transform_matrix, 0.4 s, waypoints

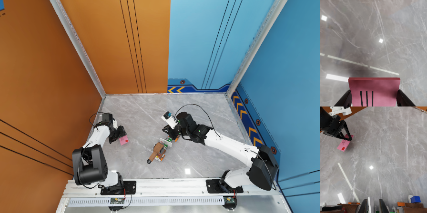R 273 31 195, 39 71 -59, 80 -57 -16, 16. L 304 327 61, 29 -17 -94, 35 -90 28, 58. Camera -113 53 892, 63 0 -78, -1 -100 -2
right matrix: 0.453 0.803 0.387 0.273 0.416 -0.574 0.705 0.031 0.789 -0.158 -0.594 0.195; gripper: 0.016
left matrix: 0.891 0.345 0.295 0.304 0.406 -0.897 -0.175 0.327 0.204 0.275 -0.939 0.061; gripper: 0.058

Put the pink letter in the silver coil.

right matrix: 0.695 0.557 0.454 0.340 0.017 -0.645 0.764 0.076 0.718 -0.523 -0.458 0.163; gripper: 0.023
left matrix: 0.814 0.237 0.531 0.391 0.523 -0.698 -0.490 0.231 0.255 0.676 -0.691 0.108; gripper: 0.052
